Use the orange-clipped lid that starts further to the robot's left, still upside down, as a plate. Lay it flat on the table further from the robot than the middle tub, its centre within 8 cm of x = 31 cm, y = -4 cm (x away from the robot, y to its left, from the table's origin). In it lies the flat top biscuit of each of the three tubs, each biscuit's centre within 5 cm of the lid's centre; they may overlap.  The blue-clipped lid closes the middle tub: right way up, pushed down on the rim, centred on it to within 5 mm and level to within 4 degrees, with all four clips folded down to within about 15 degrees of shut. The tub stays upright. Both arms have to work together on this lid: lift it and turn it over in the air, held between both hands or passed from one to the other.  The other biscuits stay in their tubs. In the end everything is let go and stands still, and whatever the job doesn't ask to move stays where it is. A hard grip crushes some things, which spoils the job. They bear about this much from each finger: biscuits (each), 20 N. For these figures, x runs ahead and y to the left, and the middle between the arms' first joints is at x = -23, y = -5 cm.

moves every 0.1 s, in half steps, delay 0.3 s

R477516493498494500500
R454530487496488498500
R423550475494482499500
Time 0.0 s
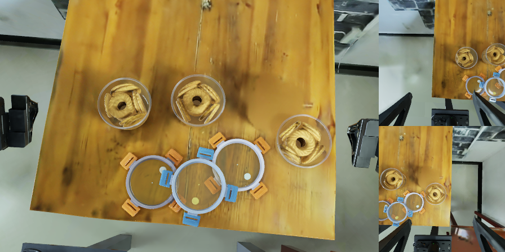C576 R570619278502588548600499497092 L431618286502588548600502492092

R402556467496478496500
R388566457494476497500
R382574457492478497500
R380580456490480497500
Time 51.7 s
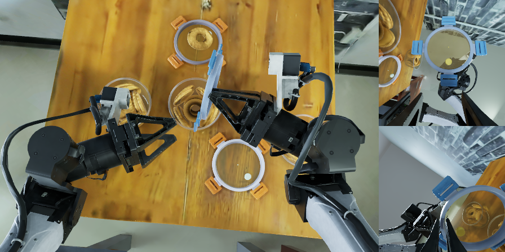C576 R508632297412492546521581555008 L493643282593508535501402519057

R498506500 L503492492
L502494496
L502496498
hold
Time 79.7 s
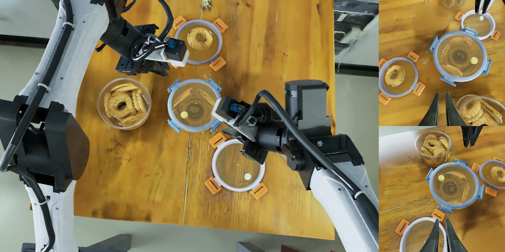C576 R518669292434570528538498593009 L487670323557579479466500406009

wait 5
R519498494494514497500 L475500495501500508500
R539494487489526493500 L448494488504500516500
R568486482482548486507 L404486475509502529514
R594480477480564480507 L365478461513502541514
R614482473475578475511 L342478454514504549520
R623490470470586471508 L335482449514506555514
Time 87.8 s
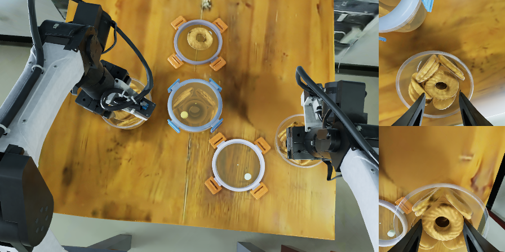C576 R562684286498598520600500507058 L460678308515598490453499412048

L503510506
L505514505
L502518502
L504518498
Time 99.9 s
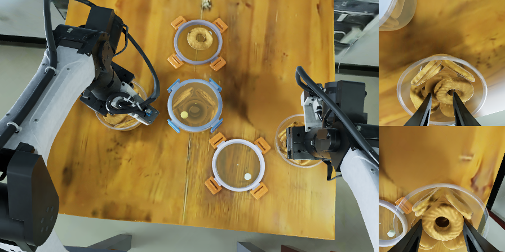C576 R562684286498598520600500507057 L460681309507600494445498417031

L514504513
L513504511
L511504509
L511504509
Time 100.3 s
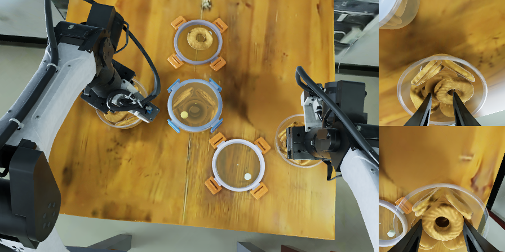C576 R562684286498598520600500507057 L461681311507600494445498417031

L511504509
L511504509
L511504509
L511504509
L505494505
L496484500
L498474502
L500466504
L500466496498502502495
L497466492495504507495
L490474487497504506494
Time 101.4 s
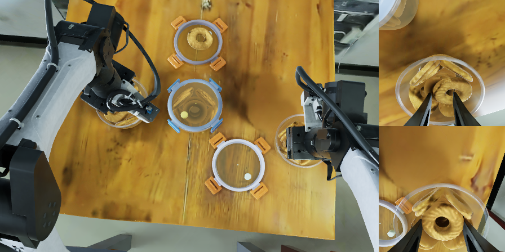C576 R562684286498598520600500507057 L460681310506599492445496417031

L487482491504502504494
L489486493
L493490491
L496488502508502499500
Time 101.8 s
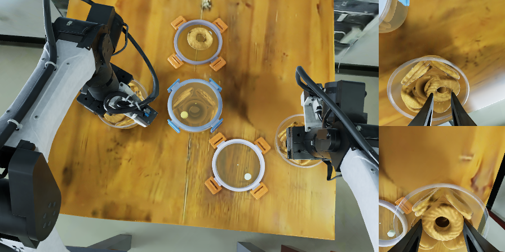C576 R562684286498598520600500507057 L459679306503599486445490417023

L497486506508500499500
L496490504508500499500
L496496504508500499500
L496498504506500499500
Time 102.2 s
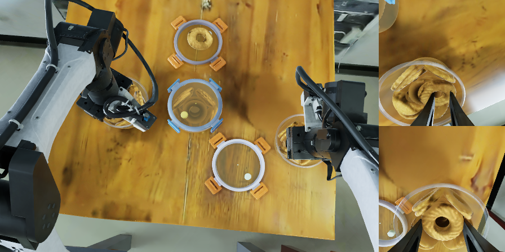C576 R562684286498598520600500507057 L458681304502599484444488418021

L496502504
L496506504
L496506504
L496506502
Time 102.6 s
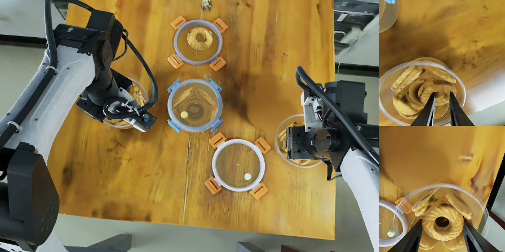C576 R562684286498598520600500507057 L458681304503599486444490418020

L496504502
L496506502
L496506502
L496504502
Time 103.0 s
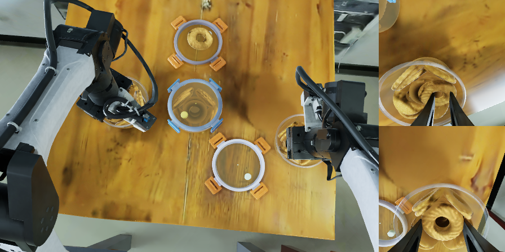C576 R562684286498598520600500507057 L458681305503599487444490418020

L496506502
L496504502
L496504502502500500508
L496504502502500500508
L496504500502500500512
L498504500502500500508
L498504500502500500512
L498506498500500500508
L497506494498500502505
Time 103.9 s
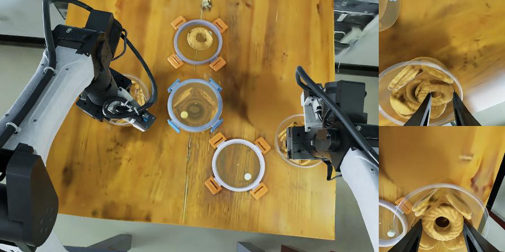C576 R562684286498598520600500507057 L458681305503599487444491417033

L497504492
L497506492
L497504492
L497504492
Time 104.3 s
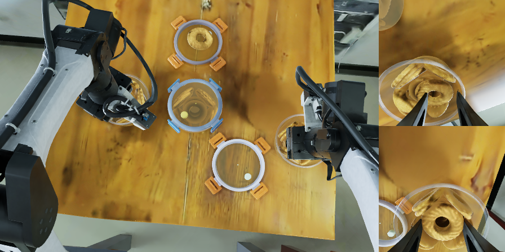C576 R562684286498598520600500507057 L458681306503599489444493417042

L497504494
L497504494
L497504494
L497504494
L497504494
L500500496
L500496498
L502492504505500495506
L503490506513500492506
L505490505511500493514
L507488507505500495511
L509488511504500496515
L510490517504500496510
L510492517504500496505
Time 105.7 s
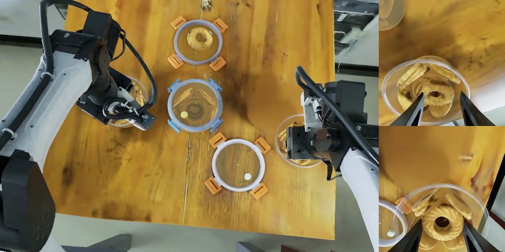C576 R562684286498598520600500507057 L459681307505600493444497417055

L510494517
L510494517
L510494515
L510494515
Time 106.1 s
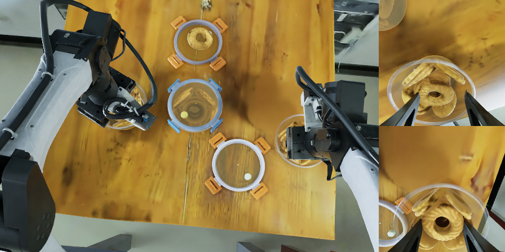C576 R562684286498598520600500507057 L459681307505600493444497417067

L510494515
L510494515
L510494515
L510494513
L507494509
L507492507
L505492505
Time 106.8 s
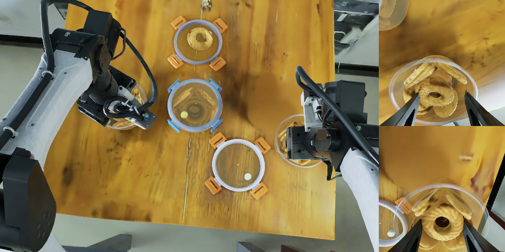C576 R562684286498598520600500507057 L459681307505600493444497417067

L504494504
L502494504
L500494502
L500494502
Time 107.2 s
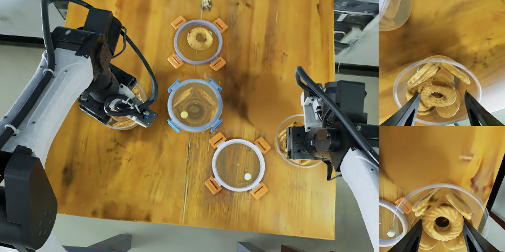C576 R562684286498598520600500507057 L460681308506600493444498417067

L500494502
L500494502
L500496502
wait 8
L500498500500506500511
L500498498500512500511
L500498500500512500506
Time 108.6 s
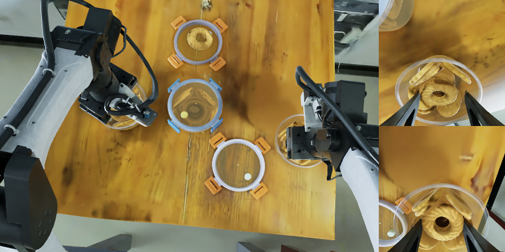C576 R562684286498598520600500507057 L460681309507600494444498417067

L500500498500508500500
L500506498
L500510496
L499514494
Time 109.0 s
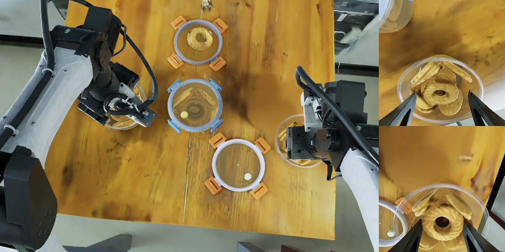C576 R562684286498598520600500507057 L460681309507600494442499419078

L499516492
L497520492
L497522490
L497522488
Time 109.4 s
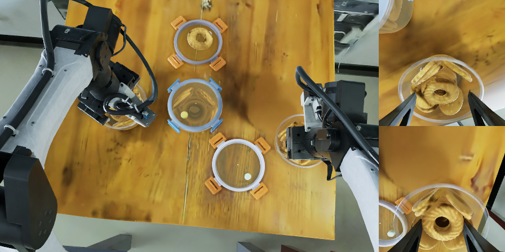C576 R562684286498598520600500507057 L460680309507600495441500419078

L496522484494502503500
L496522484494502503500
L496522484492502503500
L496522482492502503500
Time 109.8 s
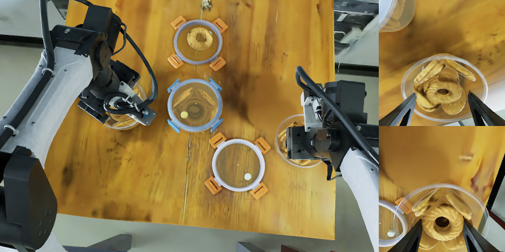C576 R562684286498598520600500507057 L460680310507600496441501419078

L496520482492502503500
L494516487494500503500
L497510494
L498506498
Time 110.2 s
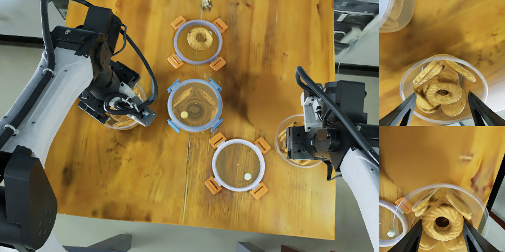C576 R562684286498598520600500507057 L460681310507600495440500420078

L498504500
L498504500
L498504500
hold
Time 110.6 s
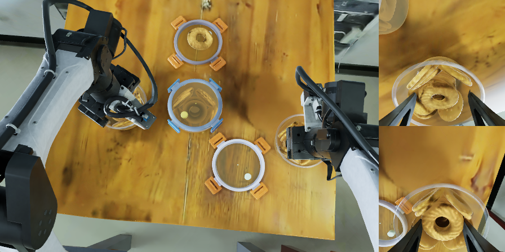C576 R562684286498598520600500507057 L460682308507600494440499420078

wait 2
L496500502500500500495
L494500503500500500495
L494500503500500500494
L498498502500500498494
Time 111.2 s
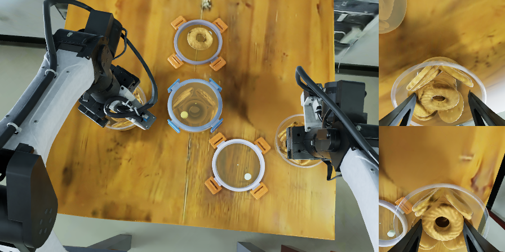C576 R562684286498598520600500507057 L460683308506600494440498420077

L498496504500500498494
L496496504500500498494
L496494504502500498494
L497492506502500498494
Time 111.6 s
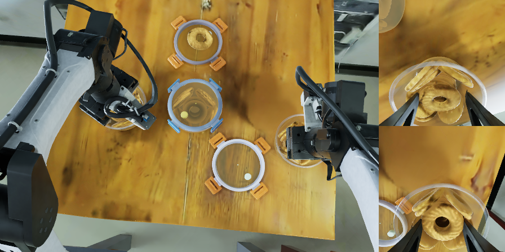C576 R562684286498598520600500507057 L459684308506600493440498420068

L498492504502500498494
L498492504502500498494
L498492504
L498492504
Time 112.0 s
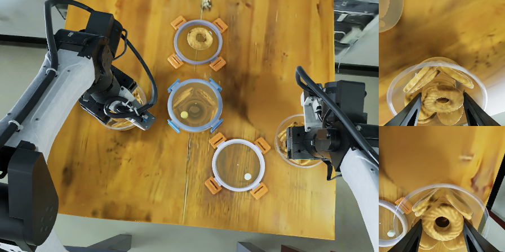C576 R562684286498598520600500507057 L459684308506600493440497420061

L501492506
L503492506
L503492506
L503492506
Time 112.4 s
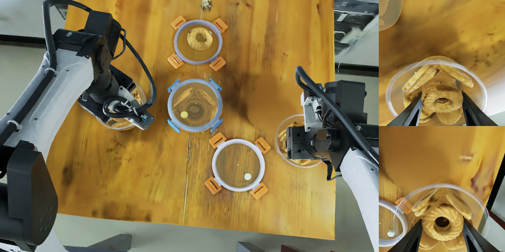C576 R562684286498598520600500507057 L459684308506600493440497420057

L503492506
L505492505
L503494506
L502496504
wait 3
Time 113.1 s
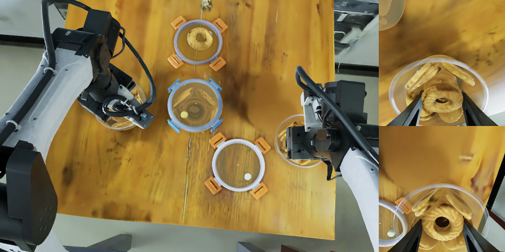C576 R562684286498598520600500507057 L459683309506600493440498420057

R498488502 L500482502
R499474508 L503468506
R499438512 L503444506500488498500
R502404516 L502430504499476494500
R489390542514498500500 L500440504503452490500
R477390559522496499500 L501450508507432487500
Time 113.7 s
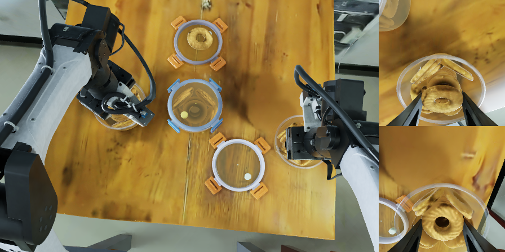C576 R561683285498599516600501508057 L459680310507600493440498420057

R446416589526492501500 L503458506506420485500
R426446605525492503500 L504464504504414483500
R409472619521492506500 L504472502502410482500
R404482628523494505500 L503482494498410482500
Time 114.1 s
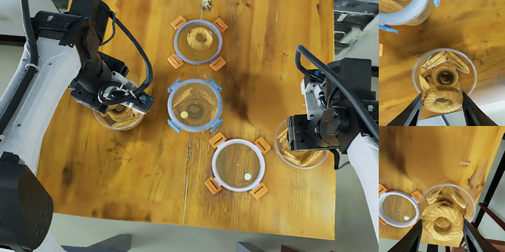C576 R558670290497599517599501512057 L459672311512599496458501409057

R401476634527494505500 L503488490496412482500
R401470636527492507500 L503488488496414482500
R401470636527492507500 L501490488496428484500
R401470638527492507500 L499494488494440487500
